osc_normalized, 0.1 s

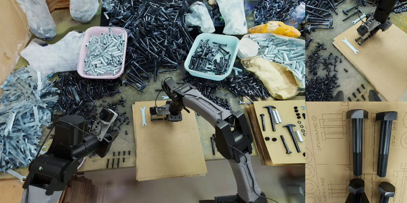R 406 -60 26, -1 19 -98, 100 -1 -1, 9. L 268 175 268, 55 -49 -68, -66 -75 0, 34. Camera 46 48 870, 48 -3 -88, -8 -100 -1

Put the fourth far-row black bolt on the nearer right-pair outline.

[0.000, -0.003, -0.001, 0.000, 0.000, 0.000, 1.00, 0.000, 0.000, 0.000, 0.000, 0.000, 0.000, 0.26]
